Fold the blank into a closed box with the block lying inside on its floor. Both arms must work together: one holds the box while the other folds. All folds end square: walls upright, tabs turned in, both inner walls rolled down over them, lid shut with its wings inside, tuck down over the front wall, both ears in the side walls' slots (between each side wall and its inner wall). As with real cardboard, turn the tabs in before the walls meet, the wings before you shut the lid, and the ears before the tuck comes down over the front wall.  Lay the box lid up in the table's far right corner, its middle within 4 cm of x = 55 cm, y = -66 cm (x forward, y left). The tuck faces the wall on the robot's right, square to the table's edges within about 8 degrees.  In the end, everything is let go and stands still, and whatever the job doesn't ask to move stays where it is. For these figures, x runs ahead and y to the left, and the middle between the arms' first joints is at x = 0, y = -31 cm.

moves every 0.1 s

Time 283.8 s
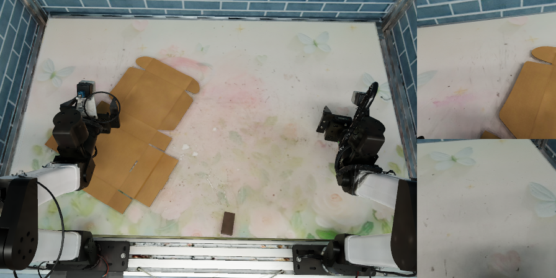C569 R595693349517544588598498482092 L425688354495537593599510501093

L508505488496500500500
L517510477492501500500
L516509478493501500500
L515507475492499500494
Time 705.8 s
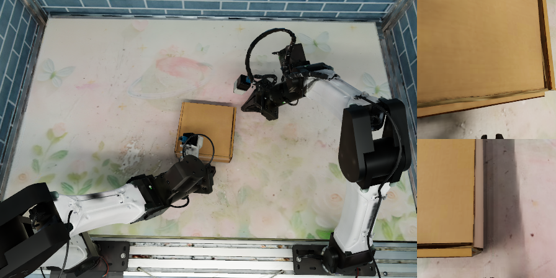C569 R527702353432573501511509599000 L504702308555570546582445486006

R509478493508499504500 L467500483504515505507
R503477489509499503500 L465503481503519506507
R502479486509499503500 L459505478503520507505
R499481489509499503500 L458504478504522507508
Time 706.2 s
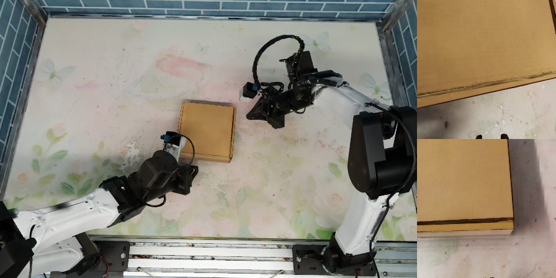C569 R529700346431572500510510599000 L492700308557569544582449474015

R496484490510499503500 L459505477504525508508
R494486493509499503500 L465508477502524507500
R491487492509500503500 L473507479502527508508
R489487492509500503500 L480507481503530509508
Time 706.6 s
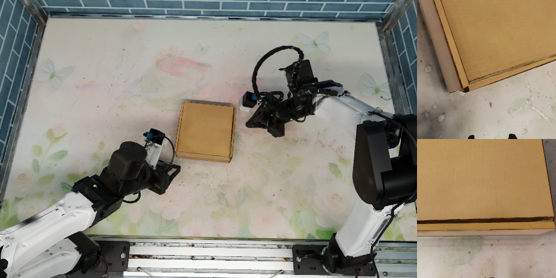C569 R529701340431572499509510599000 L481698308559570541580455460024

R488488489509501502500 L482505484504533509512
R487488488509501502500 L485499489505534508508
R491488496509502502500 L487497492506535507512
R496488504509502502500 L487499491506535506508
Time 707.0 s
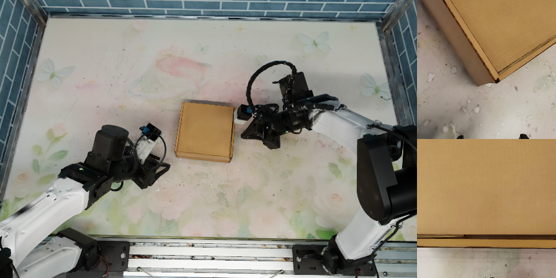C569 R525701332430572498507510599000 L472699312560574530571468437040

R499488511509503501500 L488501491505535506512
R500489511509503501500 L490501492505535505509
R500489510508502501500 L494501496505535505512
R500488510508502501500 L495501499506535504508
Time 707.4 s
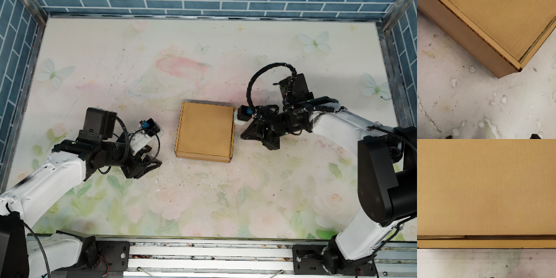C569 R525701332430571499508509599000 L466699317560578519553479418055

R500488511508502501500 L500504505506534504512
R500488511508502501500 L503505511505533504508
R500488510508502501500 L508507515505532504512
R500490509507501500500 L510507517505531504508
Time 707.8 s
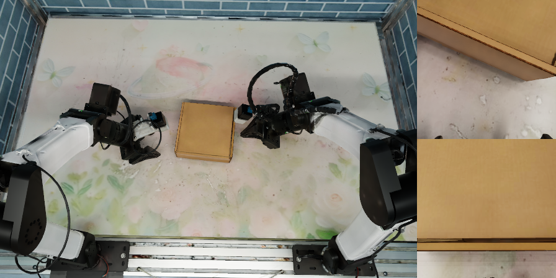C569 R525699333429570503509505599000 L466701327558581509528491404070

R501494507505501500500 L510509515504530504511
R501499504 L509510513503529505508
R501502502 L508507501501522504505
R502501501 L509506496499519503505
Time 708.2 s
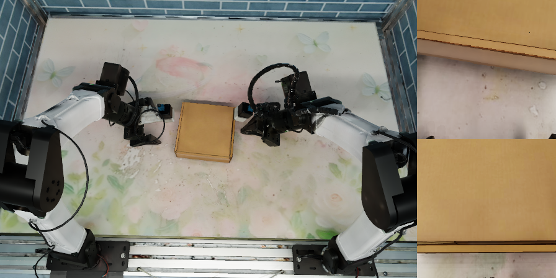C569 R525698334429570505509502600000 L467704337554584504506501400080

R501501500 L511505494499518503505
L511505492497514502500
L514506490496510501500
L515505487494506500500
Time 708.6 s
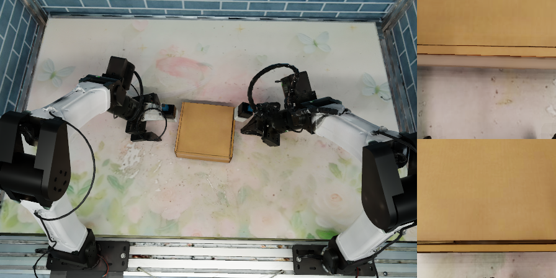C569 R525698334429570506509501600000 L468705341552585501495504400083

L517505489493504499500
L516504489493503499500
L515504486493502499500
L515503484493501499500
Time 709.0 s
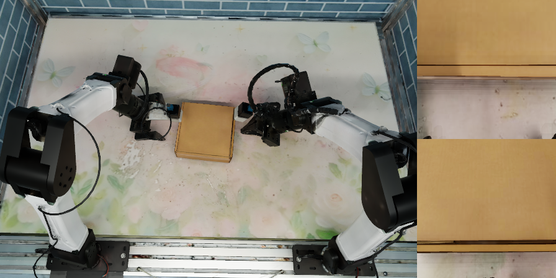C569 R525698334429570506509501600000 L471706341551586499492504400083

L516504483494501499500
L516505483494500499500
L514505483493500499500
L511505482492500499500
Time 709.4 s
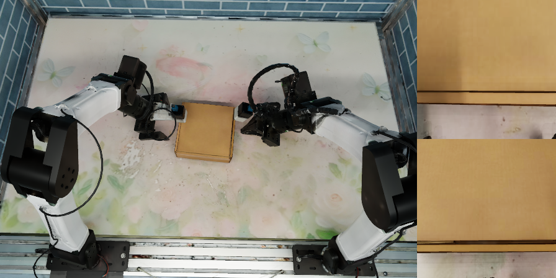C569 R525698334429570506509501600000 L474706342551586500491506401083

L508506482492500499500
L507506482492500499500
L507505482492500499500
L507505481492500499500
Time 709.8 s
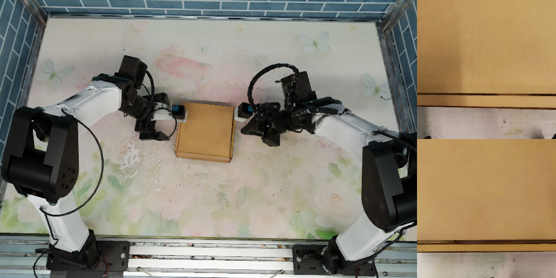C569 R525698334429571505509502600000 L474707342551586500492505400083

L507505481492500499500
L506505482492500499500
L504503486494500499500
L503501492496500498500
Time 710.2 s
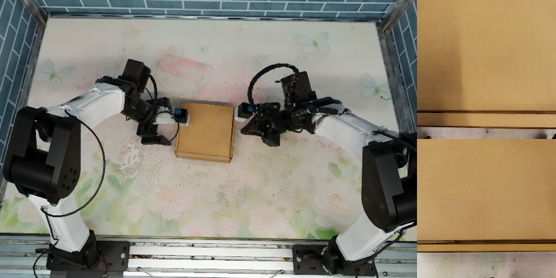C569 R525698334429571505509502600000 L475708338551586496492500400083

L502500495498500498500
L502499498
hold
hold
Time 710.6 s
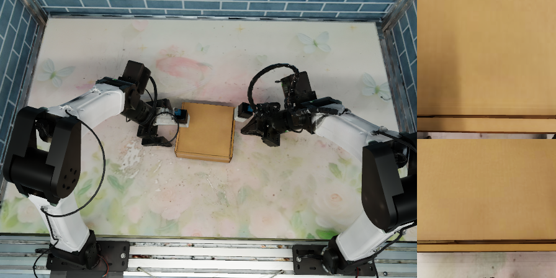C569 R525698334429571505509502600000 L475708337552585495492499400083

hold
hold
R496500501 L503499501
R493500501 L507500500
R493500502 L507500500
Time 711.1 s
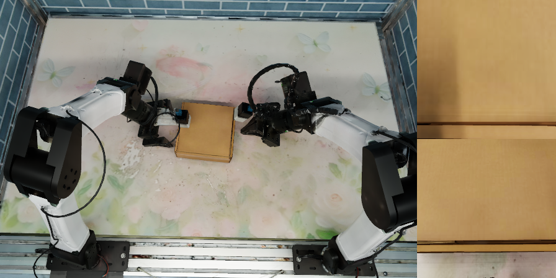C569 R524698334429571505509502600000 L477708336552585494491498400083

R491500502 L508500501
R491500503 L507500502501500500500
R490500504 L507500503
R491500505 L505500504
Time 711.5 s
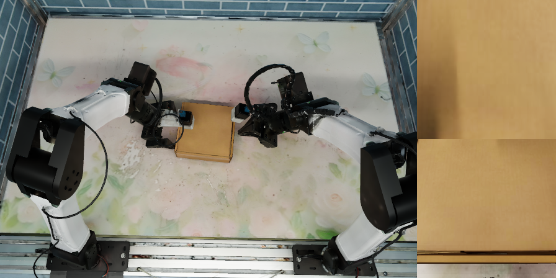C569 R522698333429570504509503600000 L479708335552585493491498400083

R492500506 L503500505
R492501506 L502500506
R492501506 L502500506
R493501506 L501500506
